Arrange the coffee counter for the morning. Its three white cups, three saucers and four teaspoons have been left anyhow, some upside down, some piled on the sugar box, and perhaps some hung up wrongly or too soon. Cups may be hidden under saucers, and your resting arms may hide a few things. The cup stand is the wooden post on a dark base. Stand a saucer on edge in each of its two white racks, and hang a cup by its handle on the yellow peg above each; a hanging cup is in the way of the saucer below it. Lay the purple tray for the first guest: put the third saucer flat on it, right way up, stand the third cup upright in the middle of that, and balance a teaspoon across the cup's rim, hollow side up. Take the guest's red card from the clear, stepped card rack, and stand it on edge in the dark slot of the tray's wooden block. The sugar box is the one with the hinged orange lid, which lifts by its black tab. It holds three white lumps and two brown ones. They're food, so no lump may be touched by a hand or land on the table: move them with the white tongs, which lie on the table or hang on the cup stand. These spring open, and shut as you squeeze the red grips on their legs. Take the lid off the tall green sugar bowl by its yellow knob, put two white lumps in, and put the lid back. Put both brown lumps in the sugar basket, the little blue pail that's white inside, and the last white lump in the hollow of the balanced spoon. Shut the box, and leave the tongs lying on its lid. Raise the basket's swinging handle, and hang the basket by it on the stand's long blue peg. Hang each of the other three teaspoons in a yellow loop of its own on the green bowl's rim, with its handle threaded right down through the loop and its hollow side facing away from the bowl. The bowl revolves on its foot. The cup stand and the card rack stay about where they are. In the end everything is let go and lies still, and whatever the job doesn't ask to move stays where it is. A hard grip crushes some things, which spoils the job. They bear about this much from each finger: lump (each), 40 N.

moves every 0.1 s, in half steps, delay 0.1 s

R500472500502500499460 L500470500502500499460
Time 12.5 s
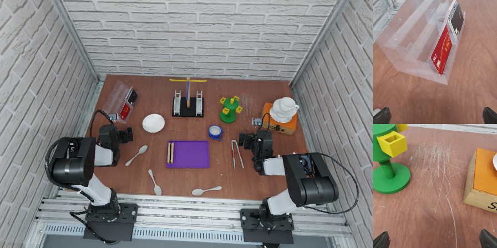C557 R578715381507549587599490497095 L418720390490549587600505508094

R500444500503500501460 L500440500502500499460
R499424490496498501468 L505420488496504499470
R500414485492496501489 L507414481487508500490
R494430462475488502494 L518434452470518499495
R494456435458482501500 L525462422453526496500
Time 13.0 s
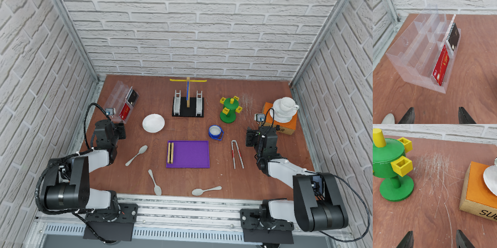C557 R577703379506548588600491499046 L419706389492547588600505507045

R495450407451474503500 L535456394446536496500
R494434391451470505500 L541438380448544494500
R494414384456466508500 L545416372454548494500
R491406381459464509500 L547406371458548493500
R493408387461466510500 L544406376462546493500
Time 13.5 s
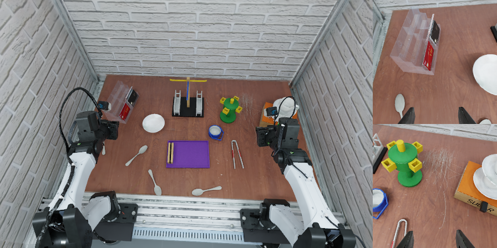C557 R579683367495562578599493512045 L423686374508561579599504487045

R493406393465468509500 L540404384465544495500
R498416421477478507500 L529414413478534497500
R502426449489486504500 L520422443489524497500
R496464468490490503500 L517462463491516497500
R491486480492492502500 L513486475491512497500
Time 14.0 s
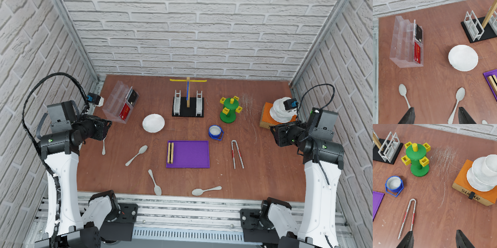C557 R584662355487569571598497521045 L426663360520567571595503470045

R489496485495492504500 L512502484492508496500
R491494490497494503500 L508498487495506497500
R494490494 L508492491
R494488496 L506490494
R497488497 L505488496
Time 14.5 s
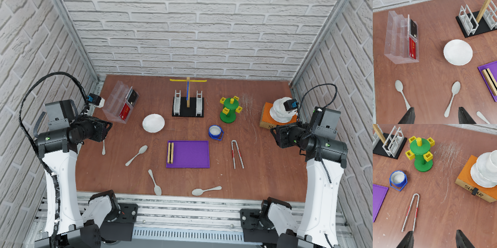C557 R583663353484571568597499524045 L427664358523570567594501467045

R497492499 L503492497
R499496498 L502496499
hold
hold
hold
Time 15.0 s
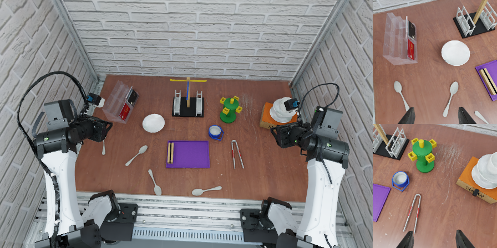C557 R582661353483571568597499525045 L427662357524570567594501465045

hold
L504498524504504511481
L506496546506508525481
L514510563513508542489
L510520570520504557500
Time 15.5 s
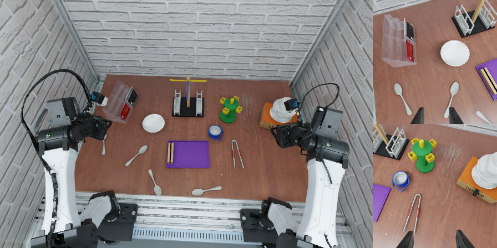C557 R582661353483571568597499525045 L429663360524571566592505461026

L510536570530498568500
L510544570535492575500
L526556567540494578500
L540558567542498579500
L556570564540502579500
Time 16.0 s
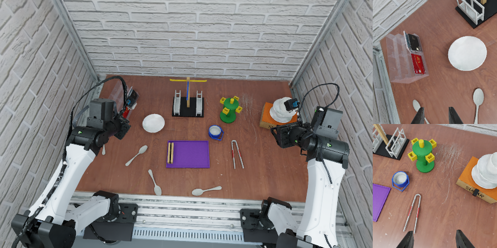C557 R582661353483571568597499525045 L440676369507569572576543451026

L568578562540504579500
L567578552538506574500
L562576541540506567500
L545576523537504557500
L538582509536504552500
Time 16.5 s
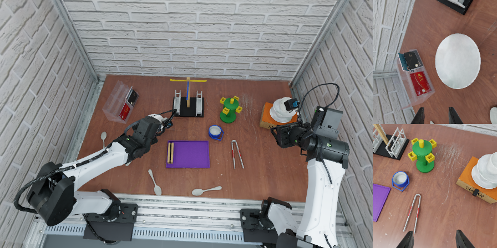C557 R582661353483571568597499525045 L457699376490559580536577447026

L520582491525504545500
L509580482514504537500
L496540489513498521500
L491508497514494510500
L487490498514492504500
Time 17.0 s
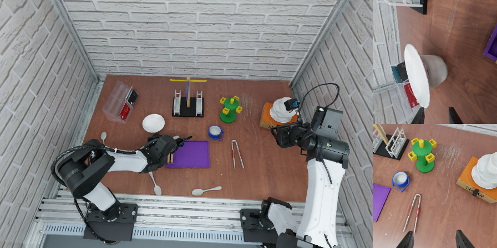C557 R582661353483571568597499525045 L462718374484553583510585448026

L484492497511492503500
L483496493508492504500
L482498491508492506500
L485500492506492504500
L488500495505494503500
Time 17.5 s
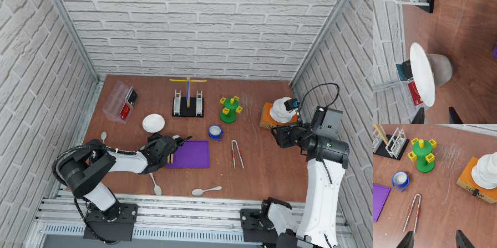C557 R582661353483571568597499525045 L462716374482549585509587452026

L493500498
L496502499
hold
hold
hold
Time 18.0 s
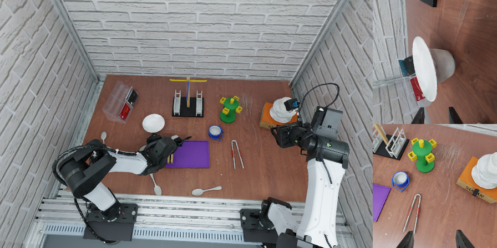C557 R582661353483571568597499525045 L461716374479547586510588454026

L502504499
hold
hold
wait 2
L500506515
L500512527
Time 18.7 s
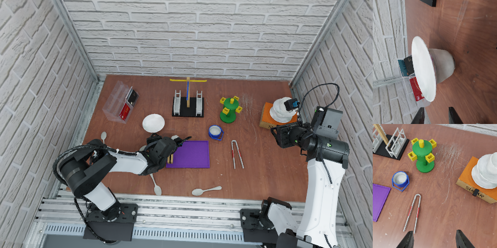C557 R582661353483571568597499525045 L461716374479547586510588454026

L500510527
L502504533
L505496536503504497500
L507496535504504494500
L509494533503504495500
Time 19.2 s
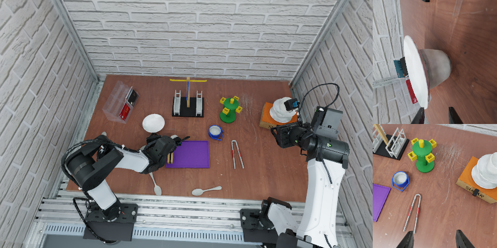C557 R582661353483571568597499525045 L459720377478548585509588453026

L510490532504506494500
L510490532504506494500
L511492534503504497500
L510492532503504497500
L512490530503504497500
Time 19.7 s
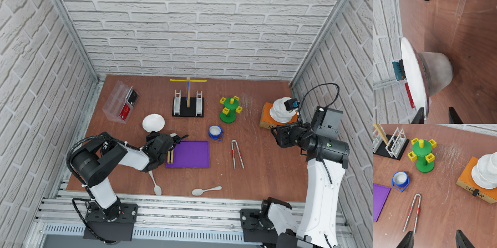C557 R582661353483571568597499525045 L458722380478548585509588453026

L510488524503504495500
L511486520503504495500
L510486518503504495500
L510486518503504497500
L510486518503502497500
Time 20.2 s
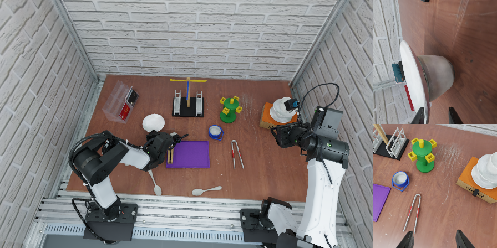C557 R582661353483571568597499525045 L458722382479548585509588453026

L509488514
L507492508
hold
L498502501500500500474
L498502501500500500474
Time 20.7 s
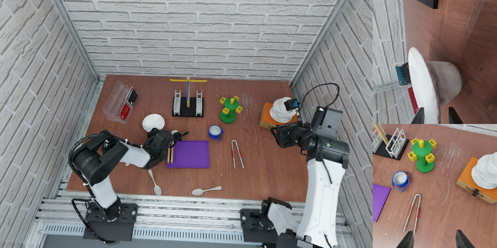C557 R582661353483571568597499525045 L460720384480547586510588454017

L500502500500500500491
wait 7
L499490498
L497478499
L496460495499500503497
L494442494497500503497
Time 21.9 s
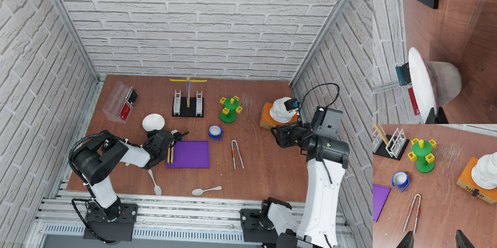C557 R582661353483571568597499525045 L459720384480547586509588454004

L503438497495502491496
L513446502491502480497
L522460516483500449497
L528470529477496423497
L533458544476492400497
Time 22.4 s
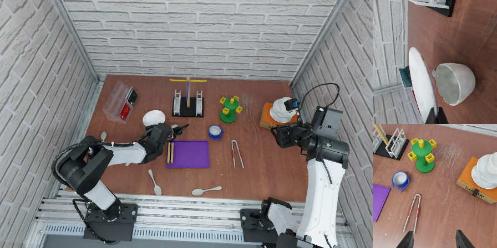C557 R582661353483571568597499525045 L461712385486553583519584449004

L542444552478490385497
L553436559478488381497
L560430563480488380497
L580430571480490380497
L592440577479492383497
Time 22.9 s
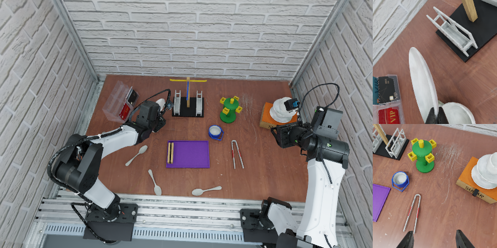C557 R582661353483571568597499525045 L467703399516562577570548447004

L595450579480494391497
L592446577485494400497
L578438567492494416497
L565434559499496431497
L549438549504498446497
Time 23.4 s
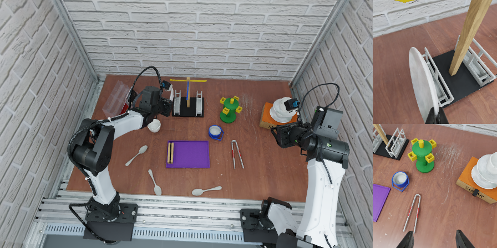C557 R582661353483571568597499525045 L482700413542556571588495452004

L539444544505498458497
L525452532508500472497
L524456517508504480497
L523458507510506486497
L523458505511508488497
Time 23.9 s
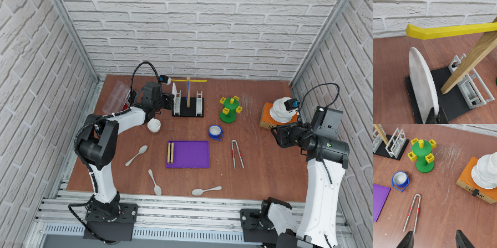C557 R582661353483571568597499525045 L485698419547550573588479457004

L521458506511508488497
L521458506511508490497
L521460506510508491497
L518468503508506493497
L509482501506502498497
